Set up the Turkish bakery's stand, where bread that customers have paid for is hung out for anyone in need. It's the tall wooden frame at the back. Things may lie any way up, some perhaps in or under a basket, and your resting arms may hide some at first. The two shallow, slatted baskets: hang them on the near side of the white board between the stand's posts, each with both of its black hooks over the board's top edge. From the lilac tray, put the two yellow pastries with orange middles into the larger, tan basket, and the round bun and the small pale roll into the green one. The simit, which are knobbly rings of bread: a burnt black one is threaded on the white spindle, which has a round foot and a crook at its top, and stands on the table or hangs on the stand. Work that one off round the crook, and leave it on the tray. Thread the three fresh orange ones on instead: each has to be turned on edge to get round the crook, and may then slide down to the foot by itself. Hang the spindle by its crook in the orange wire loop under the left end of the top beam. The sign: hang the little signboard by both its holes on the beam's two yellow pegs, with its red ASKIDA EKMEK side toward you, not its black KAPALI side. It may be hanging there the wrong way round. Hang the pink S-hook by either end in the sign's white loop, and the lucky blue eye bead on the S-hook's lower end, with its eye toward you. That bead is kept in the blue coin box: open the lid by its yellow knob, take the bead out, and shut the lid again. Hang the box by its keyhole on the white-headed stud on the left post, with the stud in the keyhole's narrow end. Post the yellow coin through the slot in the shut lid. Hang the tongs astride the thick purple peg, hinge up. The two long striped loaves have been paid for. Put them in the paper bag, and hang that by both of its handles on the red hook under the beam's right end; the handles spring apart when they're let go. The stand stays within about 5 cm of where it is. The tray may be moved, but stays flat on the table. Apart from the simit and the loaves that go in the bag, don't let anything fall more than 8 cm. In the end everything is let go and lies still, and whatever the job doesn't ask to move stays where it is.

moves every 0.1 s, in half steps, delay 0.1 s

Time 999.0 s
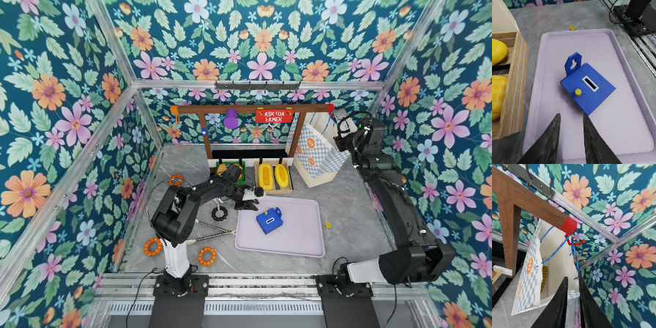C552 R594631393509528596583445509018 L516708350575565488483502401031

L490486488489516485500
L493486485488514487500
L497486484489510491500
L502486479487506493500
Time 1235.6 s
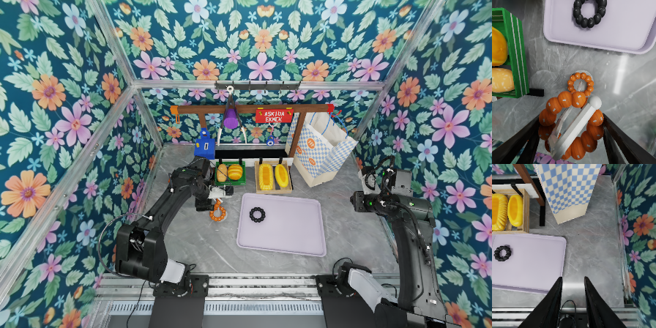C552 R603668337500582557600500500033 L468695349522596519509517402075

L532498507493510471500
L530498507495510470500
L530500509495510472500
L531504511495510472500
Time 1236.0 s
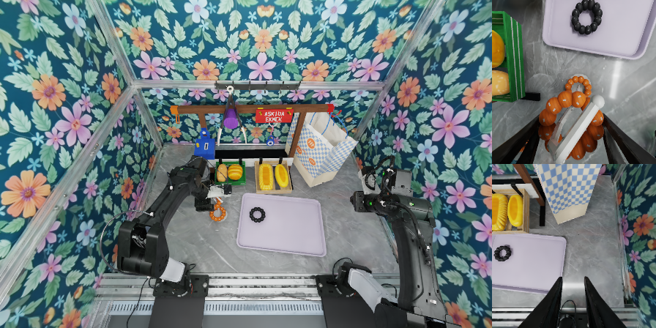C552 R603668337500582557600500500033 L468696349529594515511512401075

L533510511498510473500
L531506511499510477500
L530506507502510479500
L526508502498508480500
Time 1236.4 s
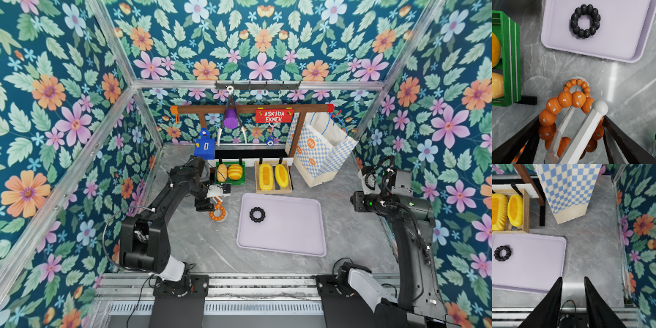C552 R603668337500582557600500500033 L469698349533593512511509401075

L523512499498508482500
L523514499497508482500
L525510500498508482500
L528504502499508484500
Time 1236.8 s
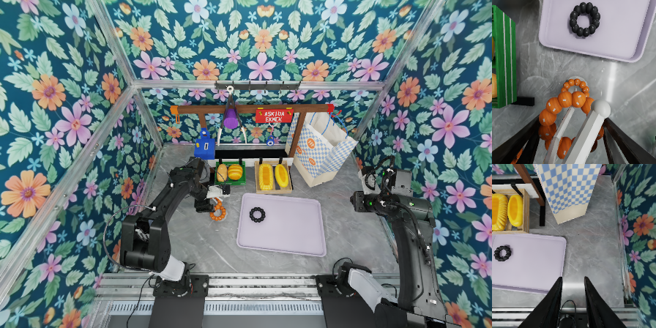C552 R603668337500582557600500500033 L468700349534593511511507401075

L527500500501508483500
L528500502501508483500
L528500502501508483500
L526498502501508483500
L525498500499508484500
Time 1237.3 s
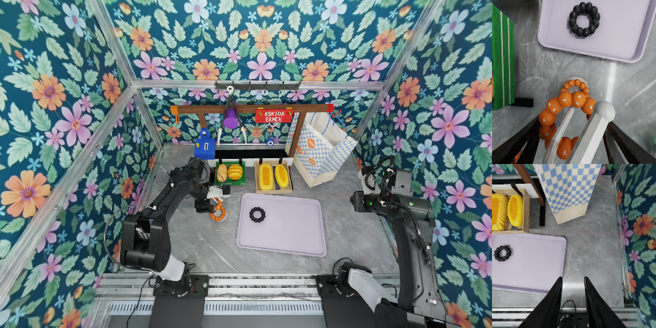C552 R603668337500582557600500500033 L469700349535593510511507401075

L521496500500506485500
L516496499501504489500
L510496499500502494500
L504496501
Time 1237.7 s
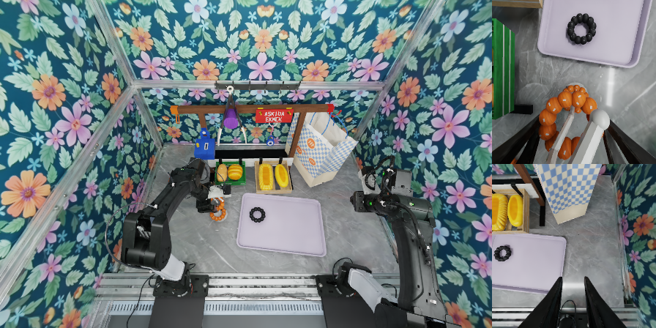C552 R603668337500582557600500500033 L471700349541591509509506401075

hold
hold
hold
hold
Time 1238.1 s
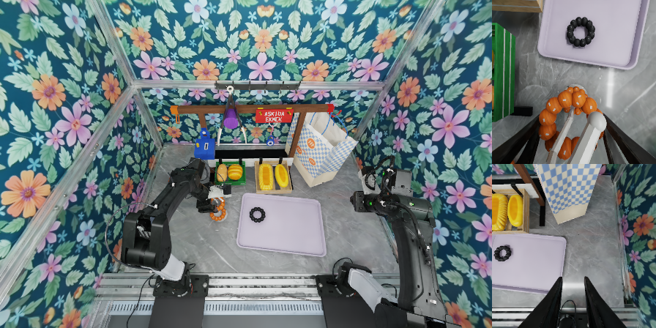C552 R603668337500582557600500500033 L472700349542590509508506401075

L498498501500500500515
L498498501500500500515
L498498501500500500510
hold
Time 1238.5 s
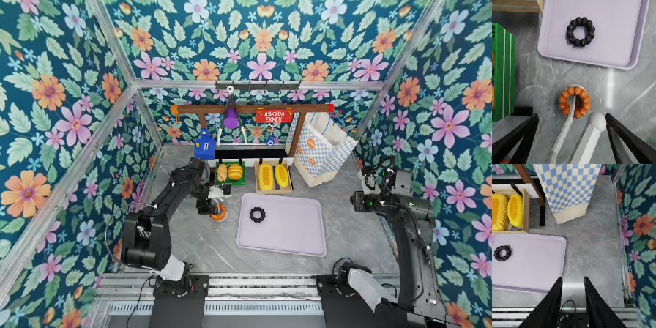C552 R603668337500582557600500500033 L472700349542590509508506401089

hold
hold
L487472498
L475446495
L466424492
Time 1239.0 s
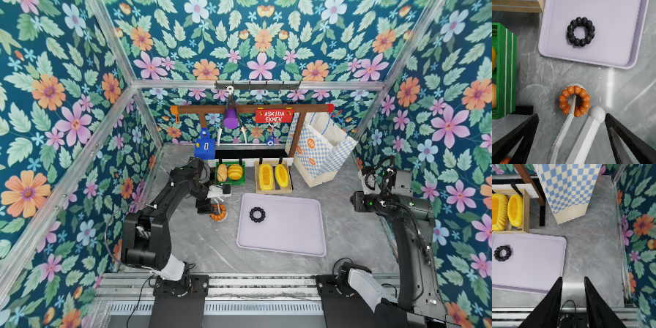C552 R603668337500582557600500500033 L471698349542590509509506401089

L465418482
L477444474
L491470471496504501500
L500490473494504502500
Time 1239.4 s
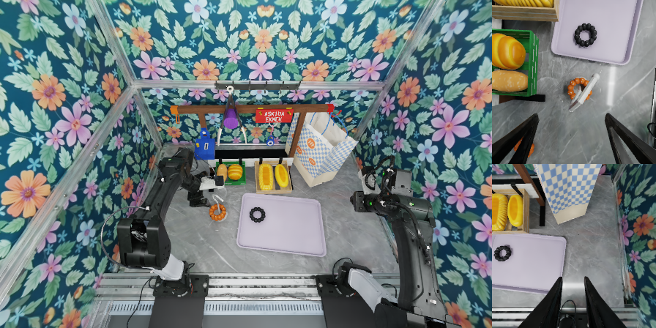C552 R603668337500582557600500500033 L465688350542590511510507401089

L502494480
L502492487
L501492491
L500492494
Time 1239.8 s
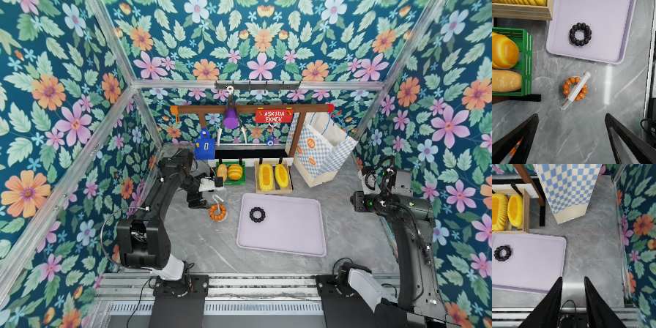C552 R603668337500582557600500500033 L465687349542591508509505401089

L499494496
hold
hold
hold
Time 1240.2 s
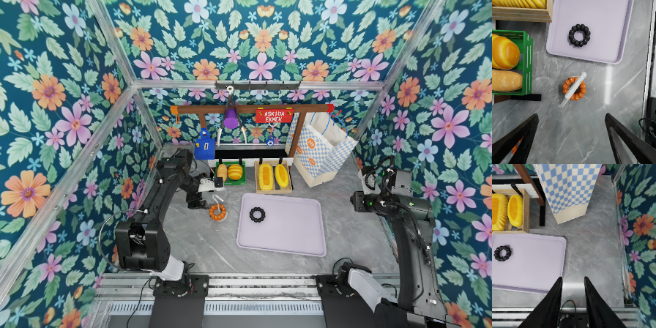C552 R603668337500582557600500500033 L465686348542591509509506401089

hold
L476514516501490497500
L453524531504480492500
L437536545505472488500
L432544551504470486500
L438546555503472484500
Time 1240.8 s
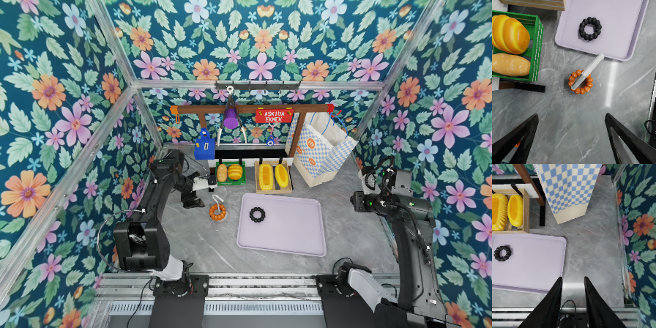C552 R603668337500582557600500500033 L457688351542590515520508402089

L438548557503472484500
L438546557505470482500
L438546555505470482500
L438546555505468482500
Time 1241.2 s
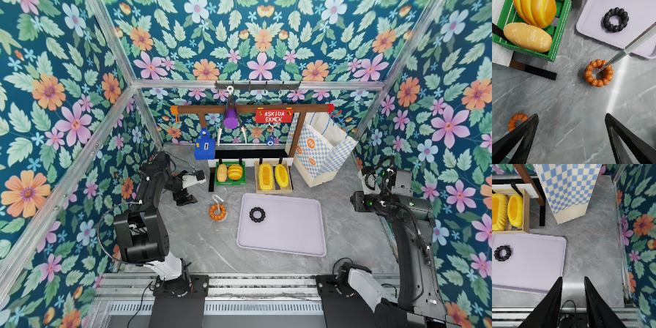C552 R603668337500582557600500500033 L446694359543587524535509407089

L436546556505468482500
L436546556504466480500
L436546556506466479500
L434544556506466479500
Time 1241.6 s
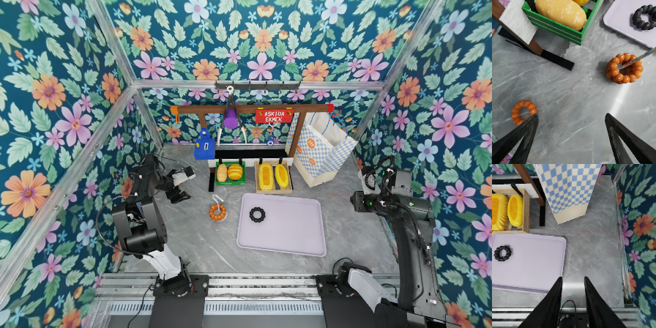C552 R603668337500582557600500500033 L434699366544583534550508414089

L435544558506466479500
L433542559506466479500
L431540561507466481500
L428532565509464482500
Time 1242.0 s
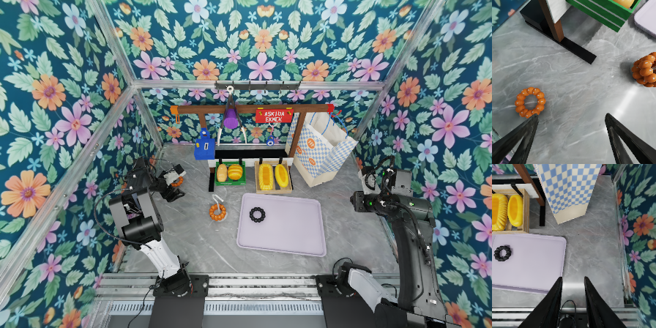C552 R603668337500582557600500500033 L424707373544580541564505424089

L430526564512466484500
L447518552510474486500
L454516546509478489500
L461514542509480489500
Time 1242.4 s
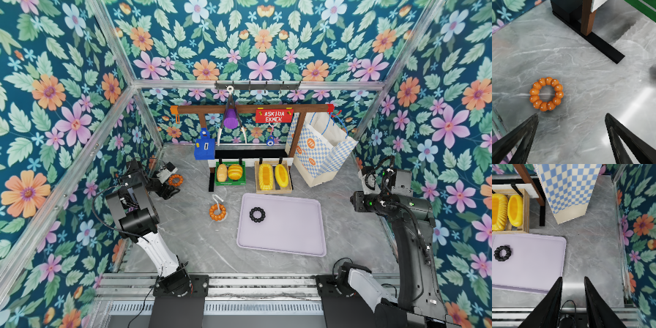C552 R603668337500582557600500500033 L414711379541577550575503434089

L460516540507482489500
L463516535505484490500
L468514531505486490500
L474512525506488492500
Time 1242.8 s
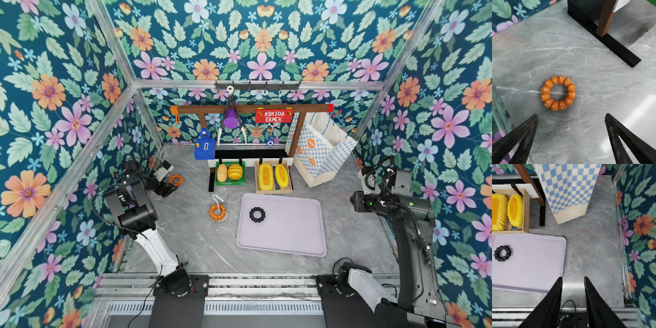C552 R603668337500582557600500500033 L409713383539575554580502440089

L476512522506488492500
L476512522506488492500
L476514522504490492500
L477514522504490492500
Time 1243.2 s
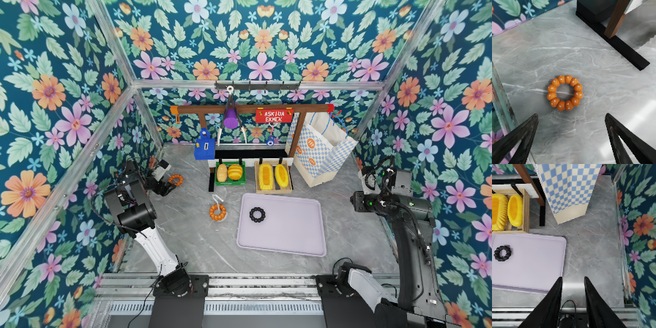C552 R603668337500582557600500500033 L407714385537574556583501444089

L481510521504492492500
L488508514505494494500
L490506514505496494500
L491506511505496494500
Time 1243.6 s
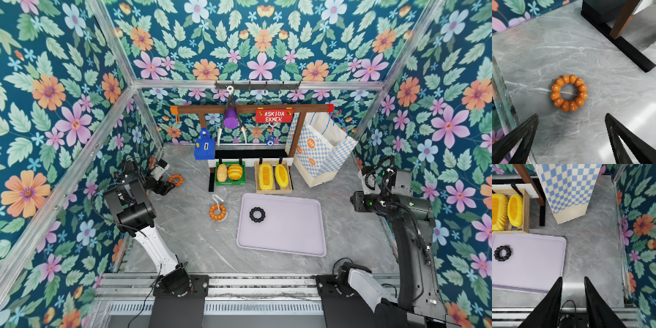C552 R603668337500582557600500500033 L405715386537573557584500446089

L491508511503496495500
L491508511503496495500
L492508509
L495504506
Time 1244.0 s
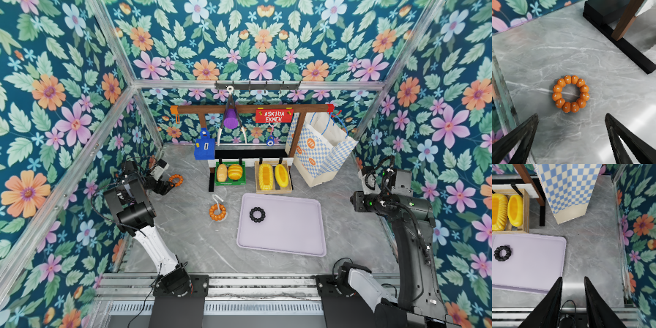C552 R603668337500582557600500500033 L405715387537572558585499447089

L497498503
hold
hold
hold
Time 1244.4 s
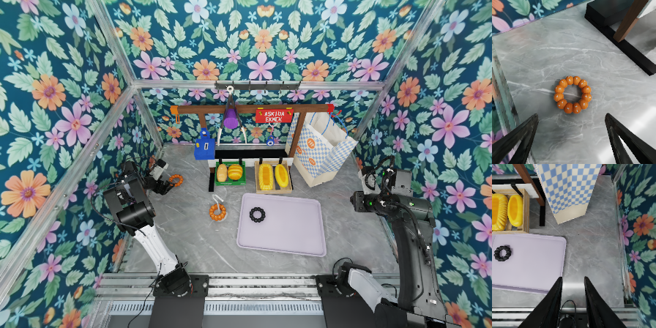C552 R603668337500582557600500500033 L404715387537571559585499447089

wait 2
L511520515500502500500
L521534527
L526544536
L527538533
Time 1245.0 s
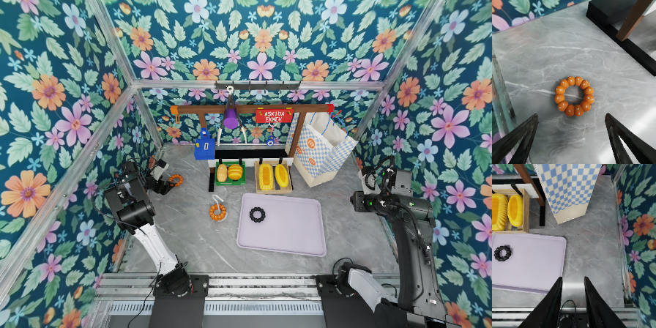C552 R603668337500582557600500500033 L405718389538571559585498447089

L520528531
L510520524
L507518521
L503518518500498506500
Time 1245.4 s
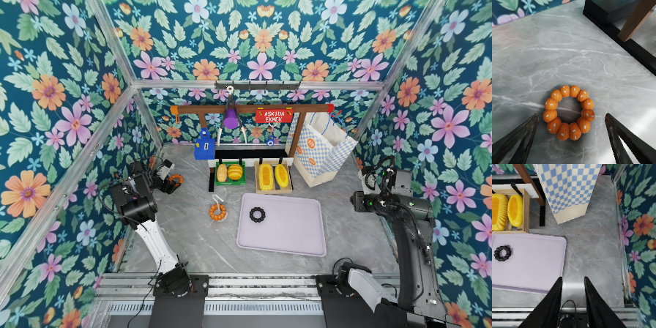C552 R603668337500582557600500500033 L409723393540570559584497446089

L503518518500500506500
L503516516500500506500
L502516514498498507500
L504516513498498507500
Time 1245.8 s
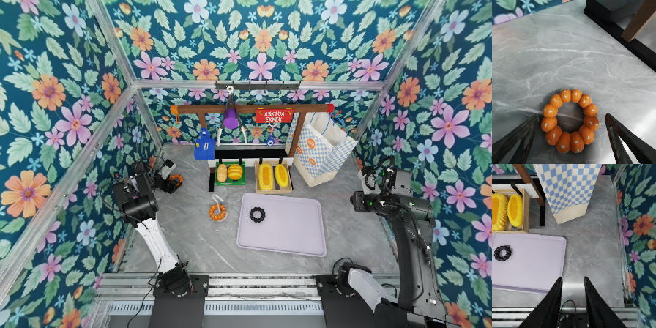C552 R603668337500582557600500500033 L410725395541570559584497446089

L504516513498498507500
L502514512498498507500
L498510507498498507500
L495508506498496507495
